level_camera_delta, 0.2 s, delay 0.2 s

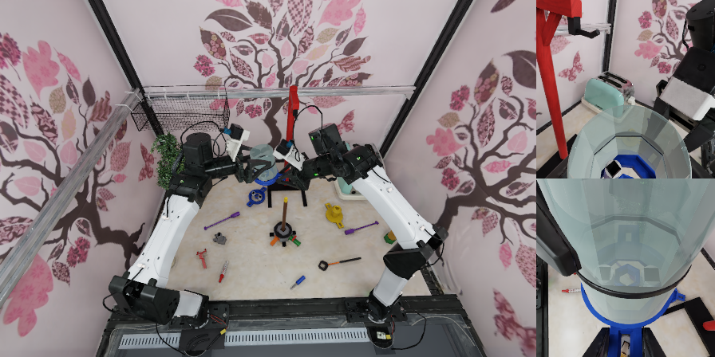R 38 515 441, -76 60 24, 31 2 95, 24. L -26 453 461, 89 15 43, 45 -17 -88, 70. Camera 894, -1 76 65, 100 1 0

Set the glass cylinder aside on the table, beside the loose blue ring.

R501504501500500499476 L488493500502500504459
